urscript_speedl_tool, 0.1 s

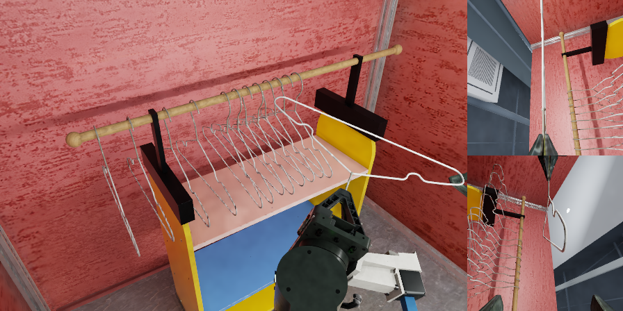R 365 344 431, -97 -25 -3, 25 -91 -34, 69. L 132 309 338, 45 -18 88, -18 94 29, 2. Camera 952, -2 57 82, 100 3 0

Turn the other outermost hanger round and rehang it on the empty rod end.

speedl(in_tool([0.073, -0.043, 0.074, 0.22, -0.16, -0.04]), a=5) # right
rq_move(64) # right
speedl(in_tool([0.000, 0.000, 0.000, 0.00, 0.00, 0.00]), a=5) # left
rq_move(255) # left
